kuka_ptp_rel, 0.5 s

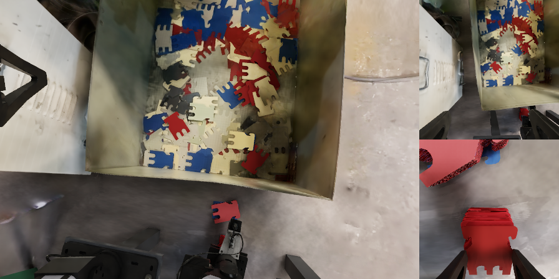R joints 89 149 36 24 1 94, -1 -19 53, 1 0 -100, -9 -100 0, 53. L joints 11 78 98 -84 7 10, 278 259 591, 45 -2 -89, 0 -100 3, 92. Camera 207 4 803, 16 11 -98, 16 -98 -8

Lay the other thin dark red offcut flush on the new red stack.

R: PTP_REL {A1 -0.59, A2 -0.08, A3 0.54, A4 -0.61, A5 0.00, A6 -0.59}
R: GRIP(48.4)
